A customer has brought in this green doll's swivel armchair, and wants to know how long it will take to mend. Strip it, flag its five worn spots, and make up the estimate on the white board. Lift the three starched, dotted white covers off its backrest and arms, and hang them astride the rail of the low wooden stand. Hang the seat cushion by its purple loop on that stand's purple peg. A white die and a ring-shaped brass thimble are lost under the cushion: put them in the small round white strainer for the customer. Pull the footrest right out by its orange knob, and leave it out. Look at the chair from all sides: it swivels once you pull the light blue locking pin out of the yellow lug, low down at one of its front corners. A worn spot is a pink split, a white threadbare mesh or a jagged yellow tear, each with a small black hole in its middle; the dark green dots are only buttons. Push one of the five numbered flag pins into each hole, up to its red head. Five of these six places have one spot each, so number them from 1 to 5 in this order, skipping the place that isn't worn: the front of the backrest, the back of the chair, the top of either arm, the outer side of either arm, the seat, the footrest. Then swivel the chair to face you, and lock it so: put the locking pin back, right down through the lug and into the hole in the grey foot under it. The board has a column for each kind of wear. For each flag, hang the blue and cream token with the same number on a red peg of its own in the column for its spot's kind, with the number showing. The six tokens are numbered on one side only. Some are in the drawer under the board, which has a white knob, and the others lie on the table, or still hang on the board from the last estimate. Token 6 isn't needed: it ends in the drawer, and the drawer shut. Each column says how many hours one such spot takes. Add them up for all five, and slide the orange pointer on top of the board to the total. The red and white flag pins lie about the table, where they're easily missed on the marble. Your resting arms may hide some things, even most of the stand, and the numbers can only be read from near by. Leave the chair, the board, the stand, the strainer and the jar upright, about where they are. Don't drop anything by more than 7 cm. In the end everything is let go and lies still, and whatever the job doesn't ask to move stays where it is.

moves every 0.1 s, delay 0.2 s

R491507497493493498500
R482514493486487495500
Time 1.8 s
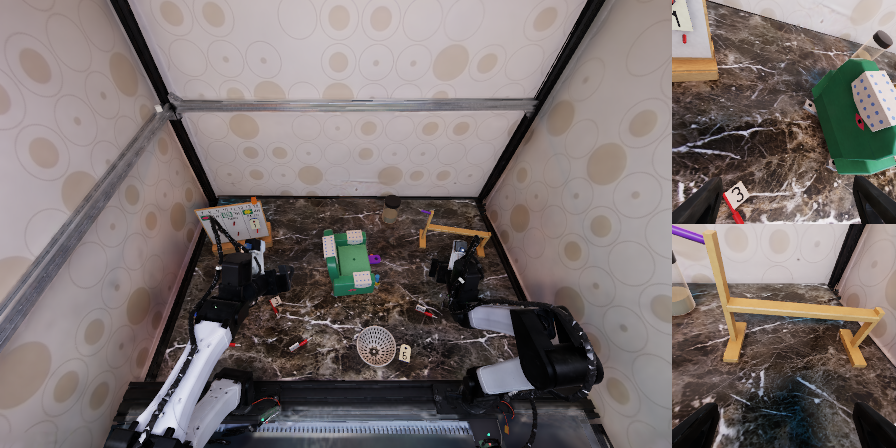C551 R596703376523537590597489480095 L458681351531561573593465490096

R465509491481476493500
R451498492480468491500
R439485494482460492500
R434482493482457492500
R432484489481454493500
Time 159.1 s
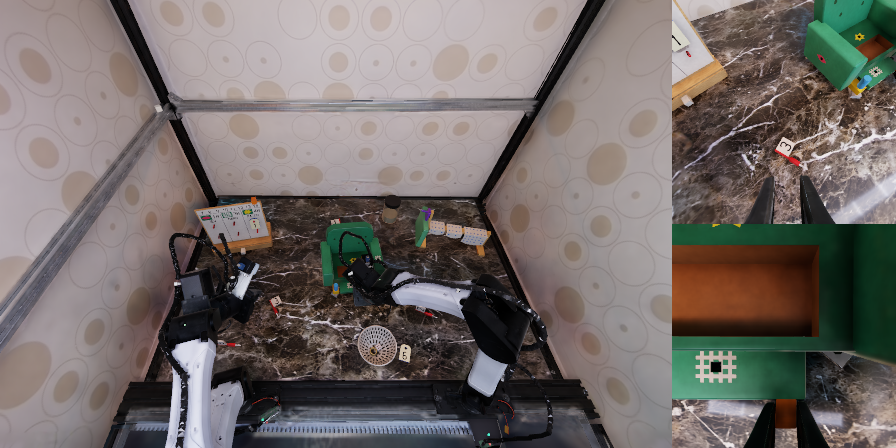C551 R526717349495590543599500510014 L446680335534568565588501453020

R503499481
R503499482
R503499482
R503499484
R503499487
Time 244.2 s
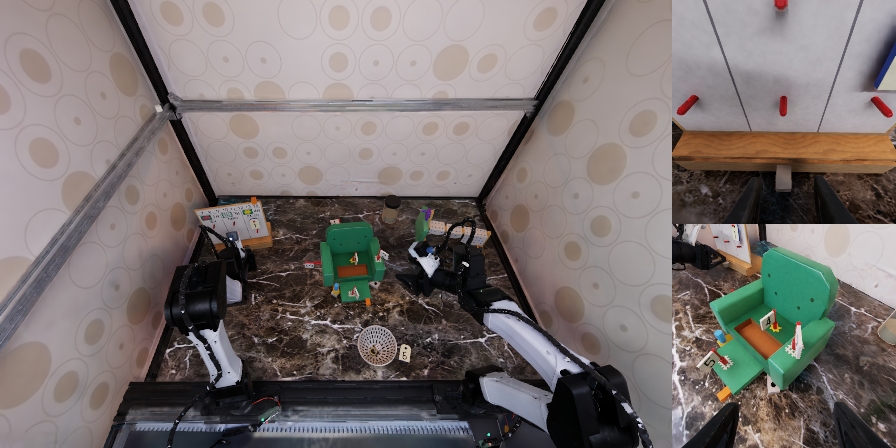C551 R552687351432550554561498579066 L417713391480542589597499522040

R526550422477491475500 L498515509500501499500
R527548422477490474500 L499514509
R526547425477491474500 L500512506
R524545429478492473500 L501512502
R509545444480490472500 L501512499
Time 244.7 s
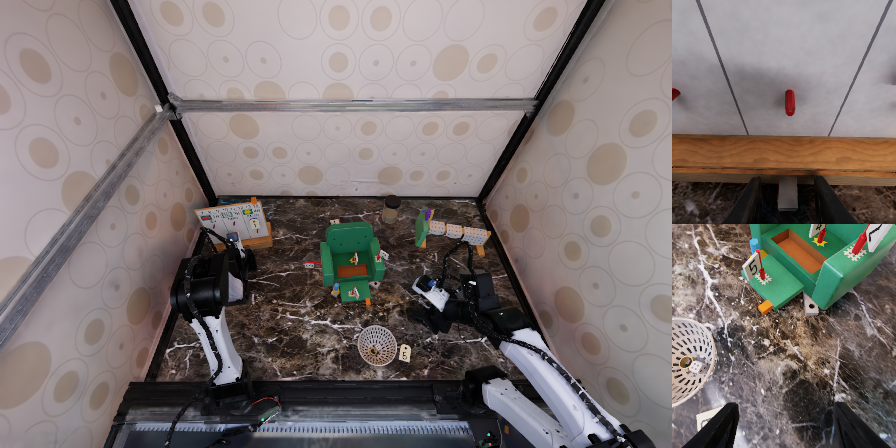C551 R561698327445575537554498584066 L416717394480540589598499522040

R496543458483488470500 L501511499
R485537475487489473500 L501512499
R483531488492492477500 L501512499497501499500
R487517498497496485500 L501510499
R489507501500496491500 L501506499
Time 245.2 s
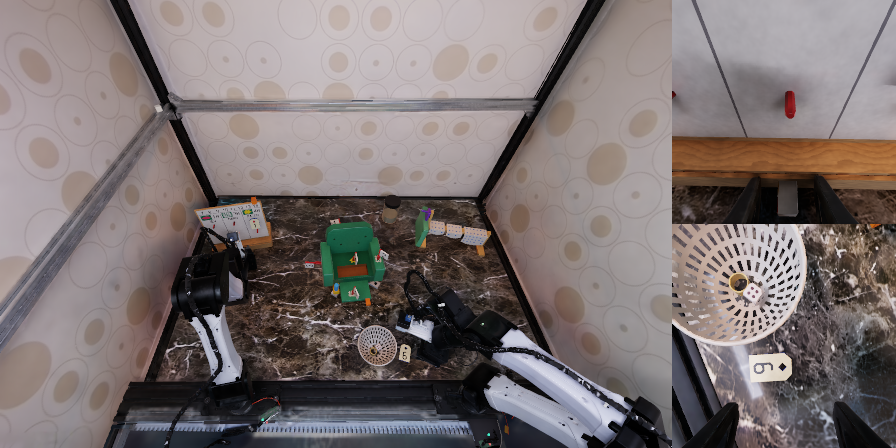C551 R558712308468594509532502595066 L416718394481541589598499522040

R493499504501498496500 L501503500
R496499502501499497500 L501503500
R499499502 L500502500
hold
L500502499
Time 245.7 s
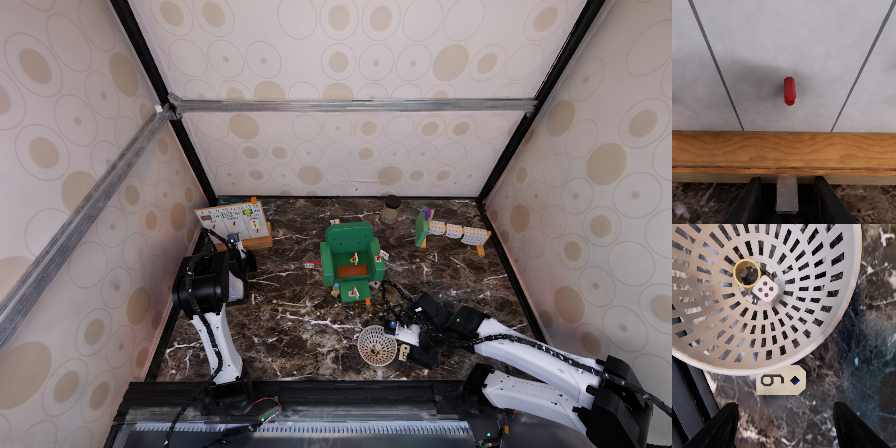C551 R555714309473596508528500596066 L416719394481541589598498521040

L500502499
L500502499
hold
R502501499
R502501498
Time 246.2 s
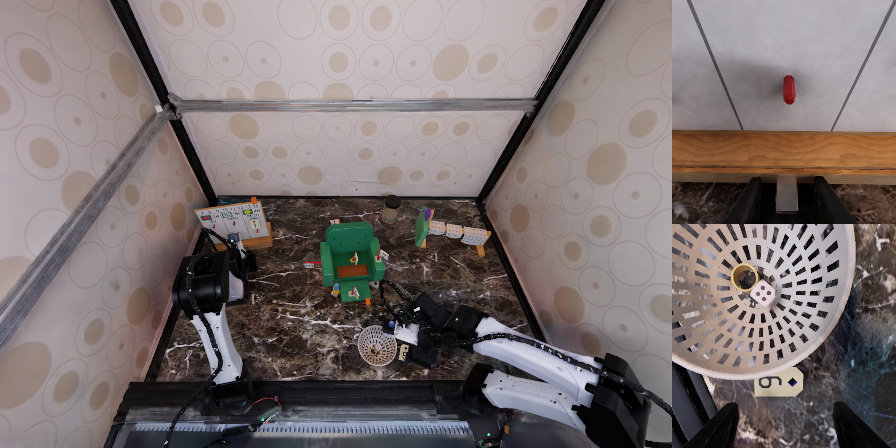C551 R555714309474596509528499596066 L416719394481542589598498521040

R502501498
R501501498
R501501498
hold
L500500500500500500460
L500500500500500500460
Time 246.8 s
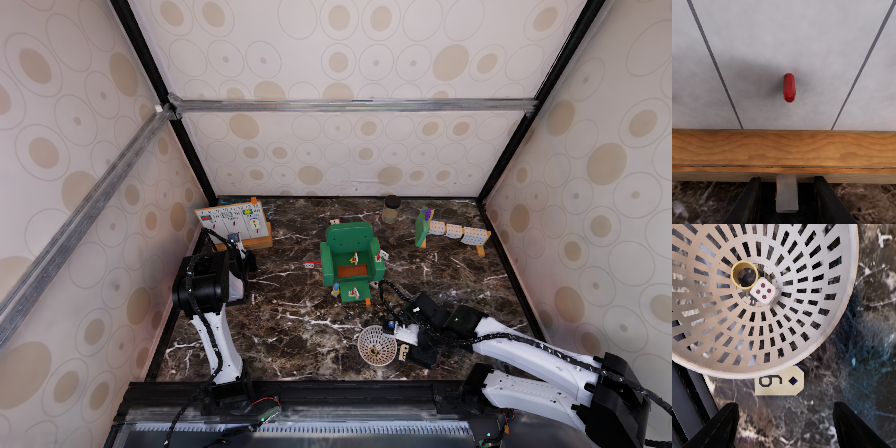C551 R555714309475596508528499596066 L416720394481542589598498521040

L500500500500500500483
L501500499500500500487
L501500500500500500487
L501500500500500500487
L502500494
L503500488
L505500480
L506500474
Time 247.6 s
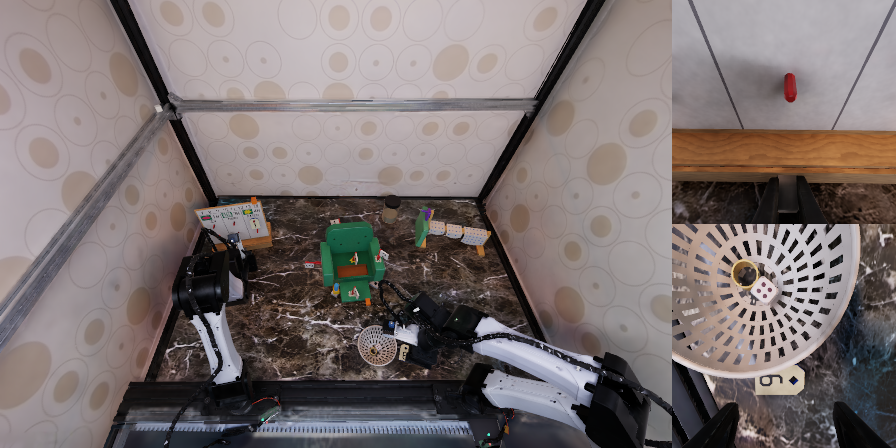C551 R555714309475597508528499596066 L416720394481542589598498521014

L507500471
L507500471
L507500472
L506500473
L504500479
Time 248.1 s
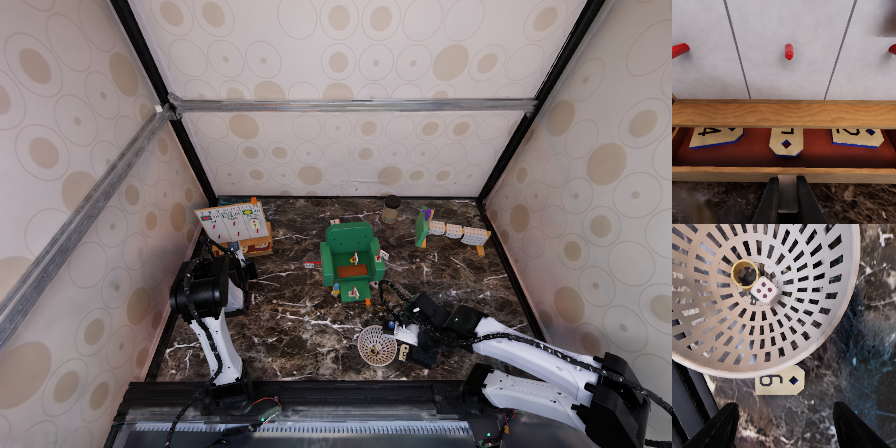C551 R555714309475597508528499596066 L418720384481542589598498521014

L504499482
L504499484
L504499484
L503499485
L502499487
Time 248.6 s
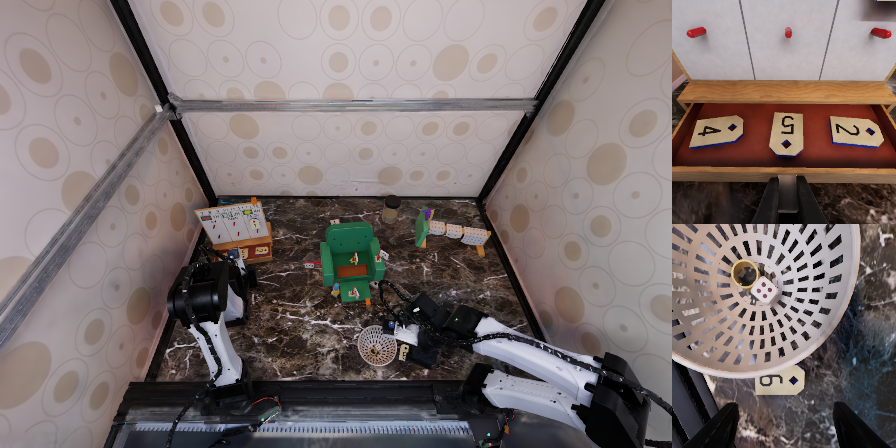C551 R555714309475597508528499596066 L419720379481542589598498521014

L502499487
L502499487
L503499487
L502499490
L501499492
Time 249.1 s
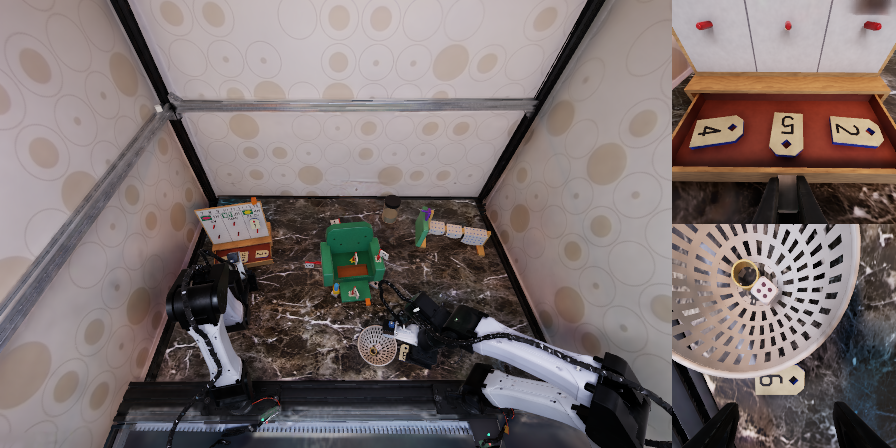C551 R555714309475597508528499596066 L420720375481542589598499521014

L501499494
L501499494
L501499494
L500499494
L500499495
L500499498
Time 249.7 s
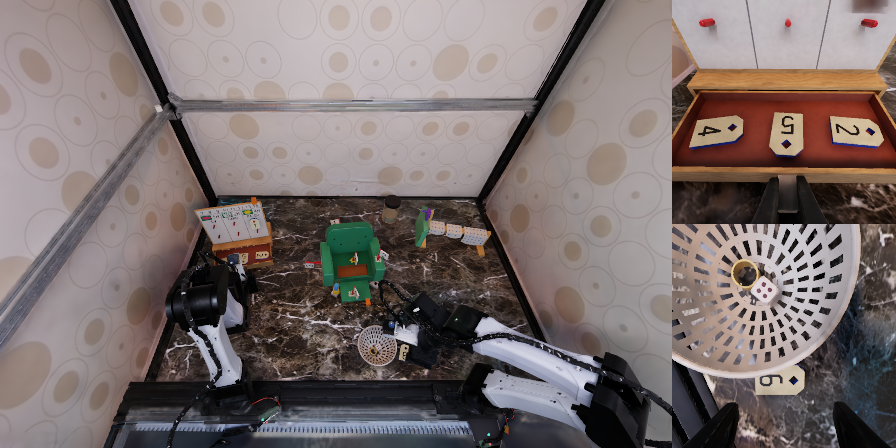C551 R555714309475597508528499596066 L420720374481542589598499521014

hold
hold
hold
L500500500500499500521
L500500500500499500521
L500499500500500500517
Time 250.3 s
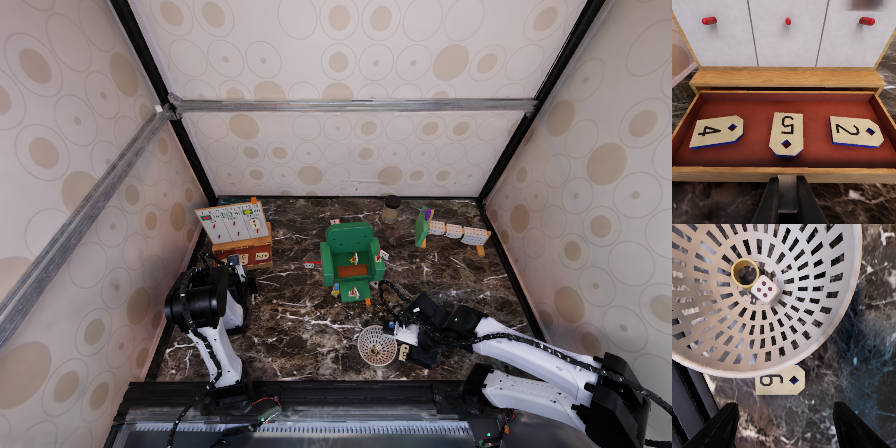C551 R555714309475597508528499596066 L420720373481542589598499521016

L500497502
L500497502
L500497502
L500497502
L500497502
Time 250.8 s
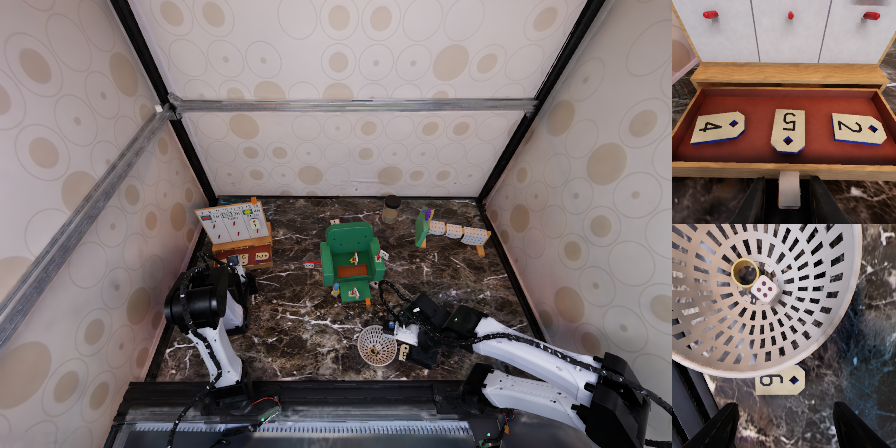C551 R555714309475597508528499596066 L420720373481543588598498522034

L500498502
L500498502
L500498502
L500498502
L500498502
L500498502
L500498502
L500499501
L500499501
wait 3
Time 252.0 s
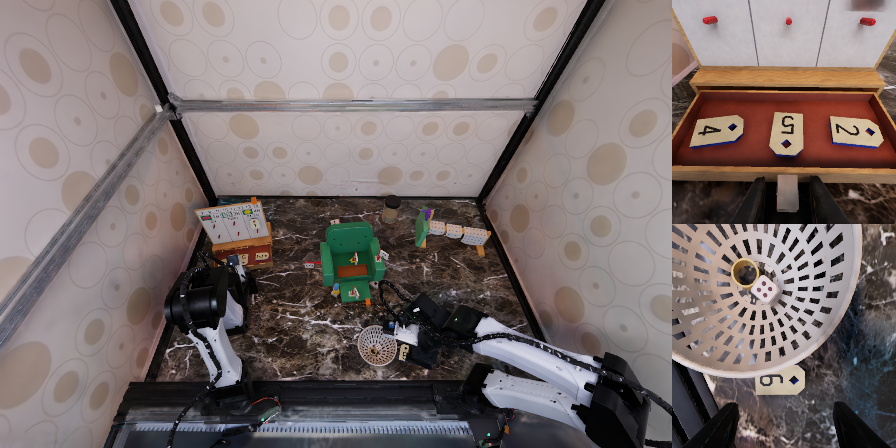C551 R555714309475597508528499596066 L420719373481542589598498521034

R498506500
R496512499
R496511499
R496511500
R495510503
R495511502
R496511502
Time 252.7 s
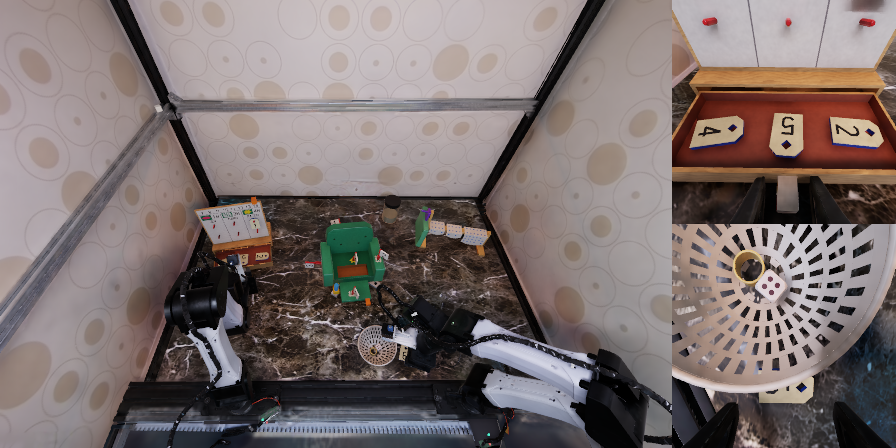C551 R554718308475597507528500596066 L420719373481542589598498521034

R496509503
R497507504
R498507504
R498508504
R499507503
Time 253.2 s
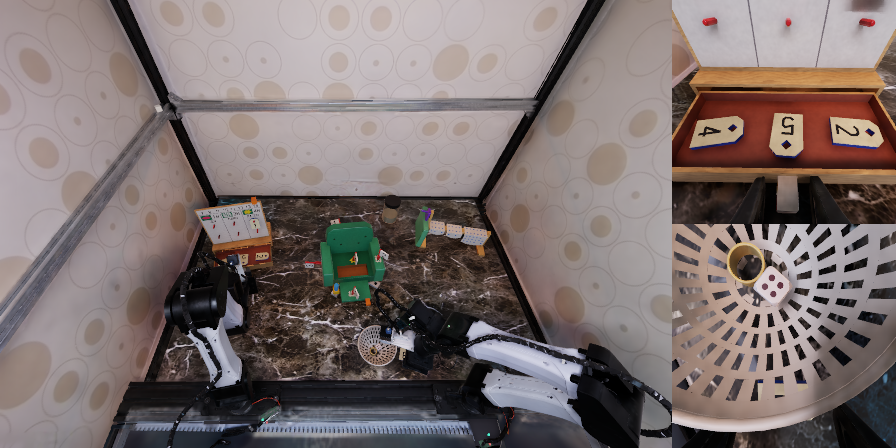C551 R554721307475597507528500596066 L420719373481542589598498521034

R499505503
R499502503
R499502503
R499502503
R500502502
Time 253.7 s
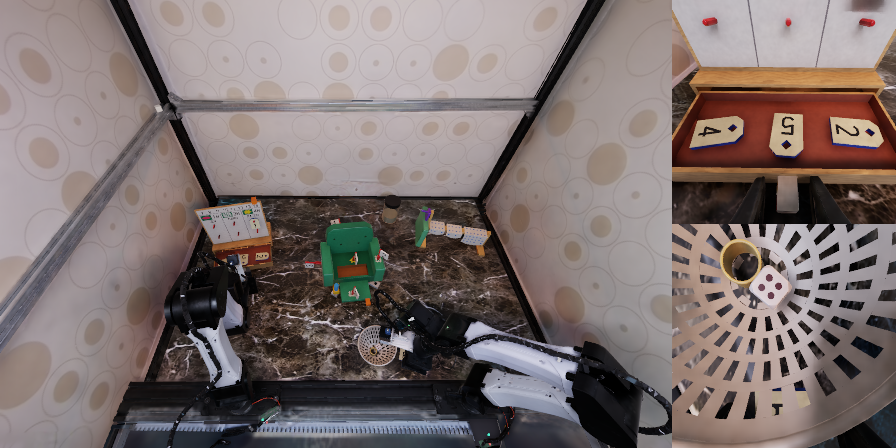C551 R554723307474596508528500596066 L420719373481542589598498521034

R500501502
hold
hold
hold
R500500501500501500460
R500500501500501500460
